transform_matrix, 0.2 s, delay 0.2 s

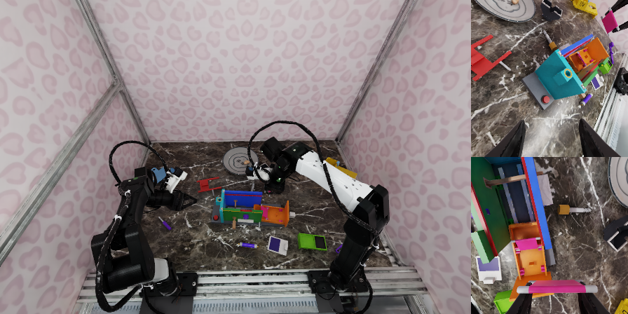R 303 -78 181, 15 15 -98, 96 -26 11, 42. L 259 236 170, 26 -77 -59, -59 -61 53, 57. Camera -140 64 874, 66 -1 -75, -2 -100 0
right matrix: 0.233 0.961 0.151 0.303 0.955 -0.255 0.151 -0.078 0.184 0.109 -0.977 0.181; gripper: 0.042
left matrix: 0.762 -0.592 0.262 0.259 -0.209 -0.608 -0.766 0.236 0.613 0.529 -0.587 0.170; gripper: 0.057

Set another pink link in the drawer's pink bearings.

right matrix: 0.196 0.981 -0.020 0.253 0.970 -0.196 -0.143 -0.126 -0.144 0.009 -0.990 0.125; gripper: 0.000
left matrix: 0.775 -0.582 0.247 0.253 -0.196 -0.592 -0.781 0.234 0.601 0.557 -0.573 0.168; gripper: 0.059
